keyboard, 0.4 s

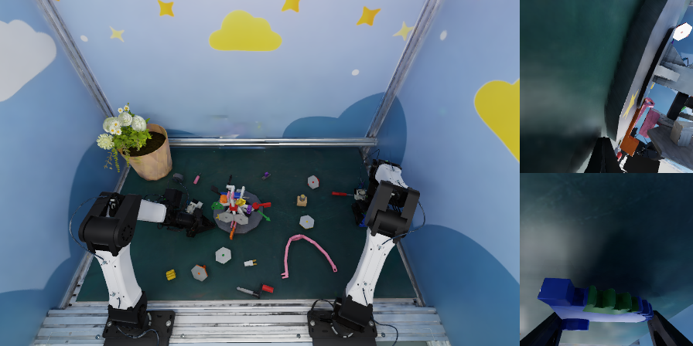R 424 862 466, 4 95 -30, 99 0 13, 73. L -182 878 453, 83 55 10, 50 -81 29, 0. Camera 889, 0 77 63, 100 0 0

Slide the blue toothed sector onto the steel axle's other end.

R> d1 r5 x41 L> f1 s1
